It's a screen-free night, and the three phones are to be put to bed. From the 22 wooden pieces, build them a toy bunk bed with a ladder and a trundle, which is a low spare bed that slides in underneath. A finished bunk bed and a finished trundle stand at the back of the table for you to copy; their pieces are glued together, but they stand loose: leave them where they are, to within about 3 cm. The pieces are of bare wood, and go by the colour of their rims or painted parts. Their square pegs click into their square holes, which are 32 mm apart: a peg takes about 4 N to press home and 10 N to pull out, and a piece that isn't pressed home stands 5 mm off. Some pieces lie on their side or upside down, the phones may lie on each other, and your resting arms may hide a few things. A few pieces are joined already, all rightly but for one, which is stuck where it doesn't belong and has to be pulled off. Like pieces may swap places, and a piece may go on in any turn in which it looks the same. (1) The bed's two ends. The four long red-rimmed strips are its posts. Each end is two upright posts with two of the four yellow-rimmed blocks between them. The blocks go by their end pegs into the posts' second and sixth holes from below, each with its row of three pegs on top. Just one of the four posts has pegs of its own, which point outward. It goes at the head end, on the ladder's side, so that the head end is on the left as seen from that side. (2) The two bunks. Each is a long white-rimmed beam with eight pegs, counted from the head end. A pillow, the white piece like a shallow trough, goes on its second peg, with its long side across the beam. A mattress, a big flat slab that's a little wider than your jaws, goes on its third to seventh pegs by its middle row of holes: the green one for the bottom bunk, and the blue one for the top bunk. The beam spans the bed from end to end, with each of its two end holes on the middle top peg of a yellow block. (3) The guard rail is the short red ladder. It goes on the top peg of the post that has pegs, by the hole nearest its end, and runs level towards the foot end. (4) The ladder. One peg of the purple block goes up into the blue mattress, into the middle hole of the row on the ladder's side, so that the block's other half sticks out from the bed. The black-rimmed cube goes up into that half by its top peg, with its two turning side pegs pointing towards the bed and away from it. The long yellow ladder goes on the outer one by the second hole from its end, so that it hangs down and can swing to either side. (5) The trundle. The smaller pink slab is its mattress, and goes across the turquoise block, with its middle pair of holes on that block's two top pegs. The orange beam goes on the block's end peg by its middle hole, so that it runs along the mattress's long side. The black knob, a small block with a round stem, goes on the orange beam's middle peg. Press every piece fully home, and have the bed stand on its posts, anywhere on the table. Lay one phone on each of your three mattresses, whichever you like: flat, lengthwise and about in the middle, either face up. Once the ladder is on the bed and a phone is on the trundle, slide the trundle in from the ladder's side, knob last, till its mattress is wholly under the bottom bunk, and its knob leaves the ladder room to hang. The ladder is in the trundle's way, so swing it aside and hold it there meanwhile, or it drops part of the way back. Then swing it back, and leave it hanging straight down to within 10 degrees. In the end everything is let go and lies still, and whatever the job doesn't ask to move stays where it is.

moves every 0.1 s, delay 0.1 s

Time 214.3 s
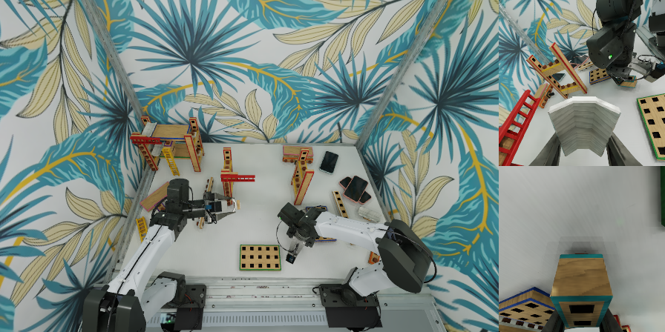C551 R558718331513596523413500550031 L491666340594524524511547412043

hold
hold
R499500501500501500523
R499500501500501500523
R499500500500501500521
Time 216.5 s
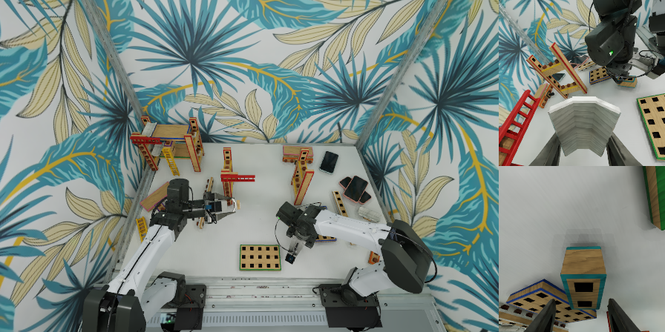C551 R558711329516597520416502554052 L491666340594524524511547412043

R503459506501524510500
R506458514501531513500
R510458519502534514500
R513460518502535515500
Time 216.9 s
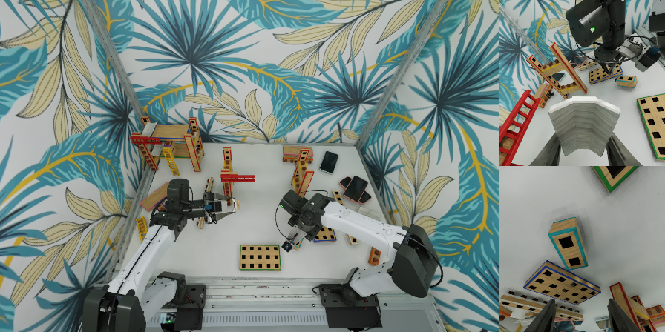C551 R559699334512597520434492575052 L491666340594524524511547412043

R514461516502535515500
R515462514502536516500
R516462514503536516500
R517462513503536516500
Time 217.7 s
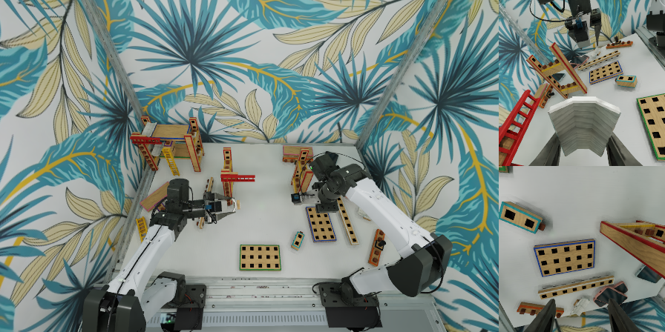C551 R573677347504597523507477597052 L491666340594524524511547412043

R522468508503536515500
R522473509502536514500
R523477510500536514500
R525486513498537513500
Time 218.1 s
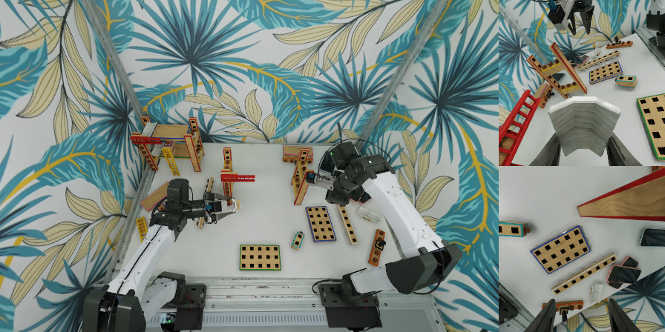C551 R582667350502597526545476586052 L491666340594524524511547412043

R526492515497537512500
R526501517495537510500
R527506519494536509500
R527519521491536506500
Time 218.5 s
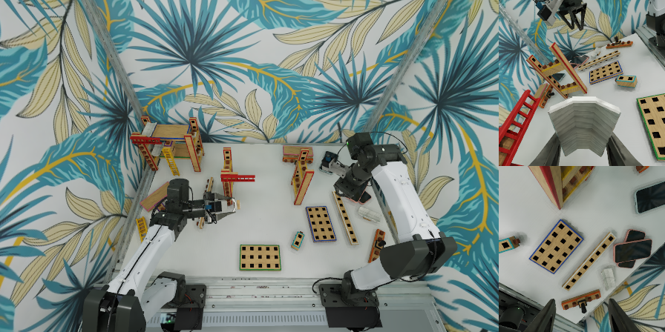C551 R593666355504598519576485563052 L491666340594524524511547412043

R527529521488535505500
R524541519485533503500
R524549518483532502500
R527556520485529500500
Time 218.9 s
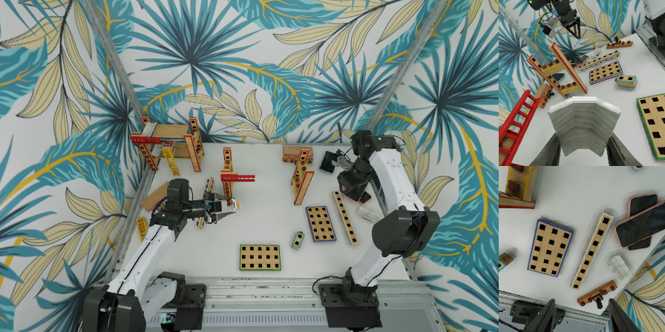C551 R602679361505600499594496535052 L491666340594524524511547412043

R530559523487528499500
R529563517490523498500
R527565513493519498500
R512554495494511499500
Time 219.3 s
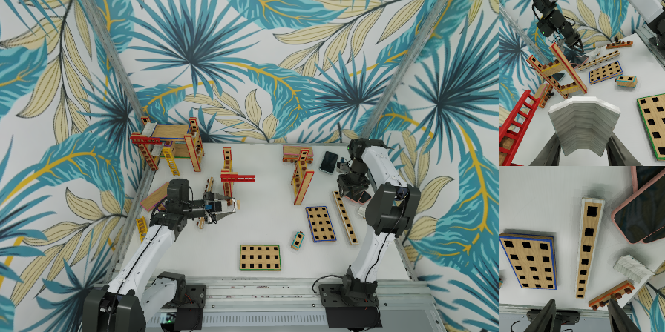C551 R611699364503598480599499511052 L491666340594524524511547412043

R500544480493506500500
R496526484496502500500
R497511495
R499501505504500500500
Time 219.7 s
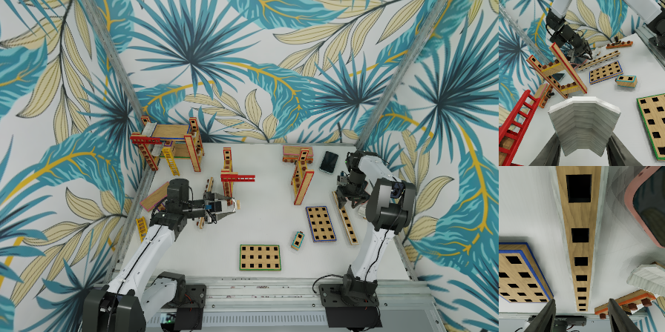C551 R611711358501596471600500505052 L491666340594524524511547412043

R499499504503500500500
R498498502
R498498502
R498498501
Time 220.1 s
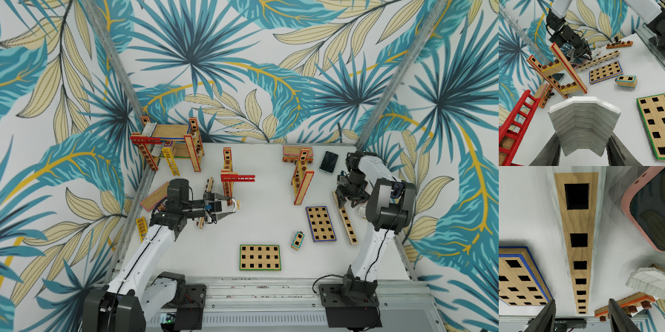C551 R612711359501596472600500505052 L491666340594524524511547412043

R498498501
R498498500
R499498499
R499498499
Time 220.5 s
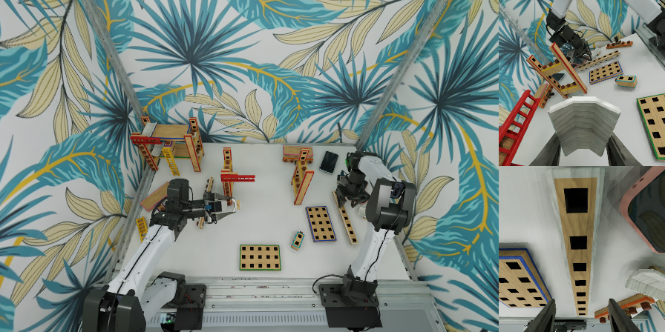C551 R612711359501596473600500505052 L491666340594524524511547412043

R499498500
hold
hold
hold
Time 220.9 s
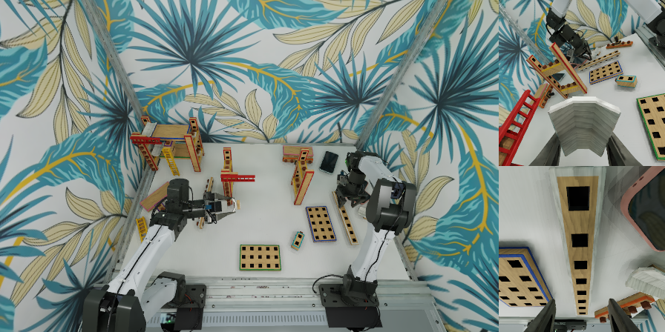C551 R611710359502596473600500505052 L491666340594524524511547412043

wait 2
R501507502502500500500
R502515504504500500500
R502514504504500500500
R502515503504500500500
R503513503503500500500
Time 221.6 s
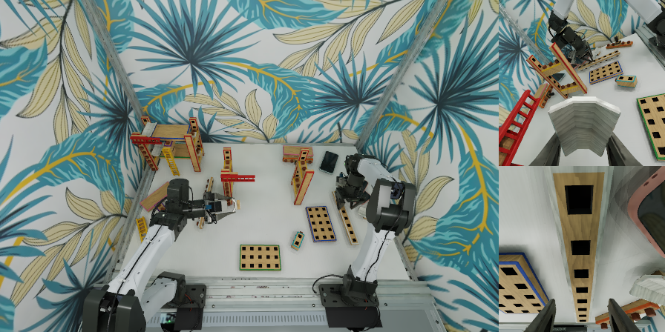C551 R611714359502597475600499505052 L491666340594524524511547412043

R502513501
R502511499
R502510497500500500500
R502509495
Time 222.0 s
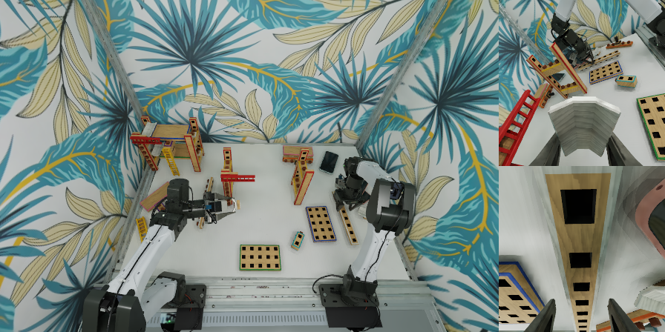C551 R611718358502597475600499505052 L491666340594524524511547412043

R502507496499500501500
R502507495
R502506496
R502505497
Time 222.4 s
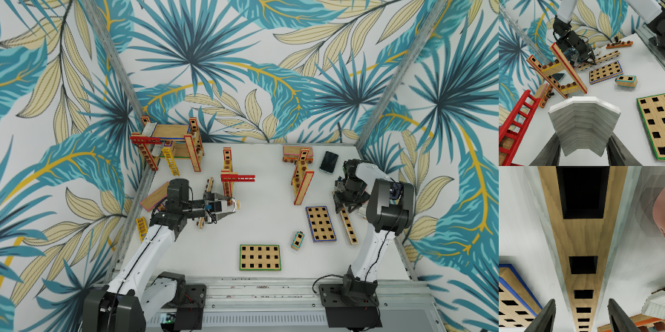C551 R611720356502597474600500505052 L491666340594524524511547412043

R502502499
R502501500
R502501500
R502501499
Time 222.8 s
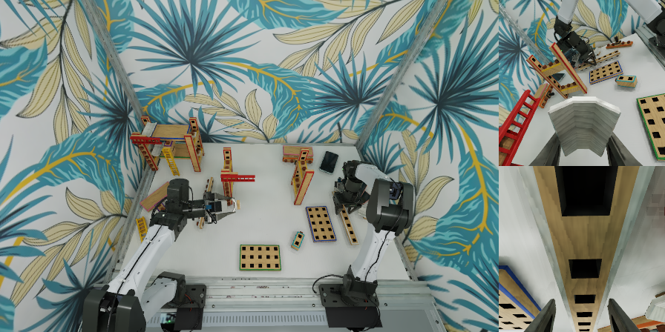C551 R611720356502597474600500505052 L491666340594524524511547412043

hold
R500500499499500501460
R501500500499500501460
R501500500499500500465
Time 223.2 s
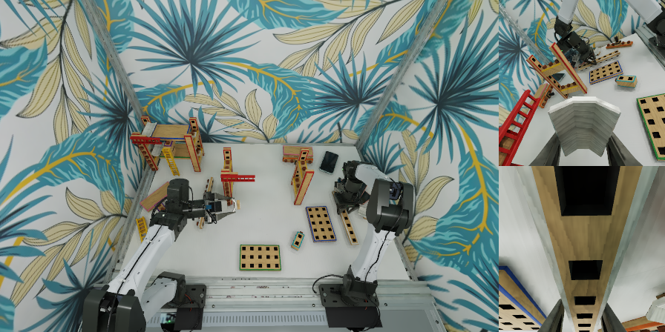C551 R611721356502597475600500505031 L491666340594524524511547412043

R501500500499500500470
R501500500499500500470
R501500500499500500470
hold
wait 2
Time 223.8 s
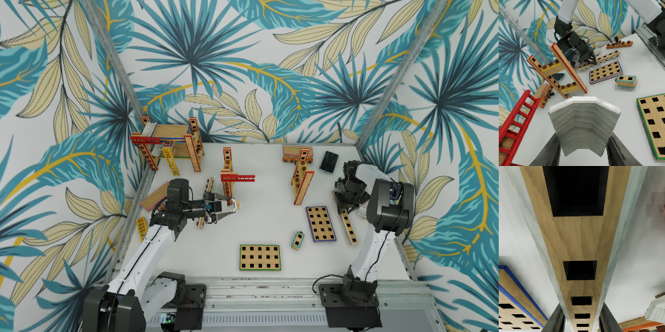C551 R611720356501597475600500505031 L491666340594524524511547412043

hold
R499502499
R500502499
hold
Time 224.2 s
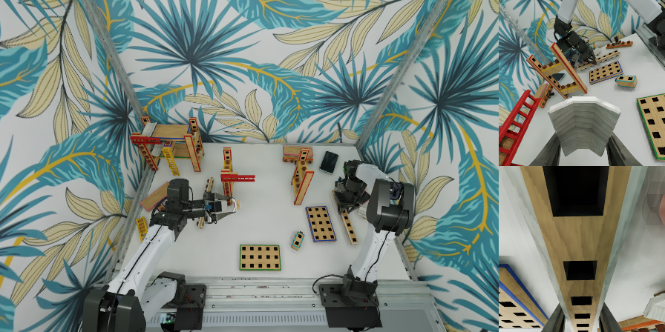C551 R611720356501597475600500505031 L491666340594524524511547412043

R500502499
R500502499
hold
hold
hold
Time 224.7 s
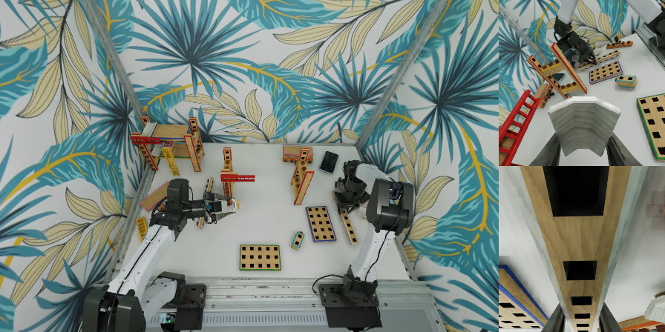C551 R611720356501597474600500505031 L491666340594524524511547412043

hold
R498488494497500500490 L491497505500498498490
R497476487494500501490 L482494510500496496490
R495461490496501501490 L463492519500489495490
R493451495500501501490 L450491525500484494490
R485437501508500500490 L439491526501480495490
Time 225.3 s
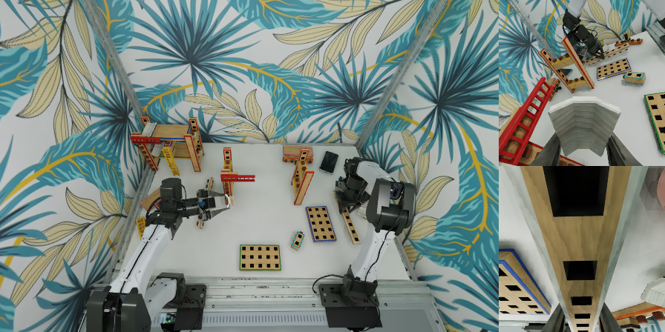C551 R611714355500595470600501505031 L481666346591522536524546414043

R478424504515500499490 L435492524501478496490
R468416502521498500490 L433495521502476499490
R462415499523496501490 L431497520501474501490
R460419491523494502490 L431500515500473502490
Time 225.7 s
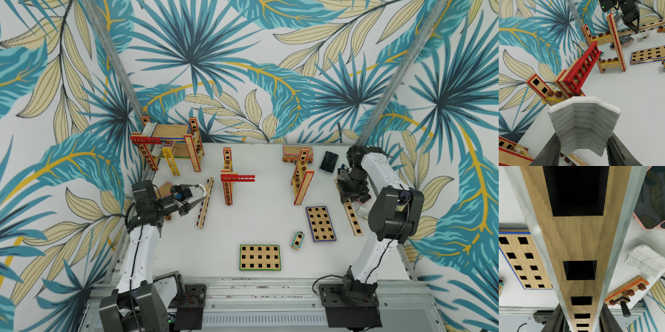C551 R604692358503599487600498510031 L457665355576520562549545425043

R460424486522491503490 L431503512500472503490
R460429481522488504490 L434504507499473504490
R461431478523485504490 L436504503499474504490
R462439477521484504490 L447504499499478504490
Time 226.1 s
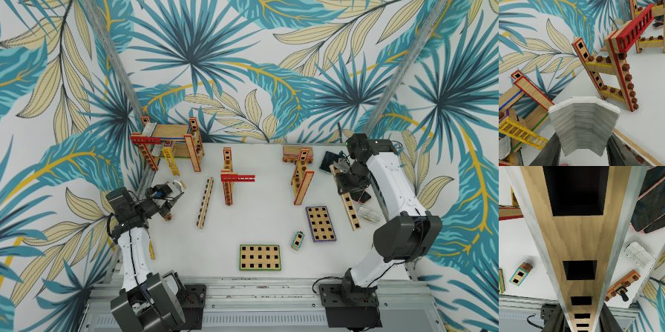C551 R592670353501600509598497522031 L436666357554522581568545443043

R463447478519483504490 L457503497499482503490
R461462482514483505490 L475501498499490503490
R460474485510483505490 L487501499500494502490
R452489486505481504490 L495500500
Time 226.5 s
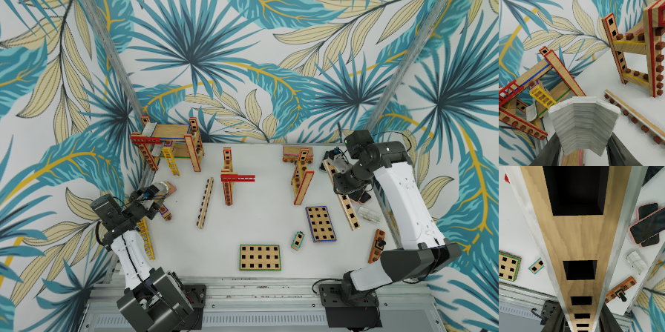C551 R580657347496597522592495539031 L426667356542524588575546452043

R445497485501479503490 L496500500
R439507480497476502490 L497499500
R436516478494476500490 L497499500
R438524473491475497490 L497499500
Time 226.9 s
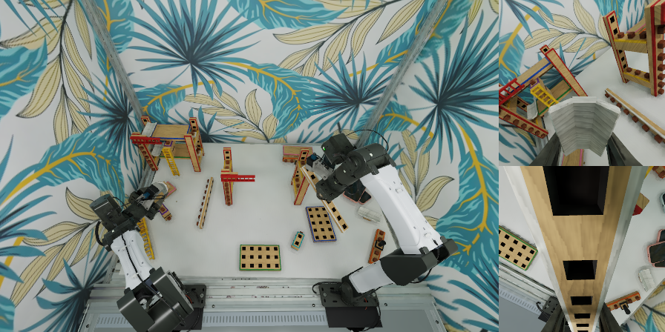C551 R561659341490598517578497563031 L425667356541524588575546452043

R441529467490475495490 L498499500
R448531461491475493490
R452531457491476493490
R455533456494478492490
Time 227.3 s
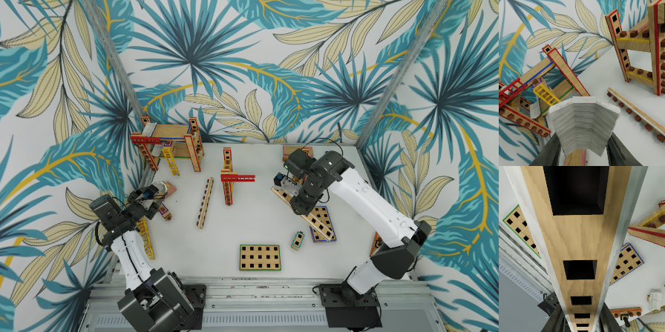C551 R543668330495600504555500584031 L425666357540524589575547454043

R457535457496480491490
R460541459499483490490
R460545463502487490490
R465549474505492490490
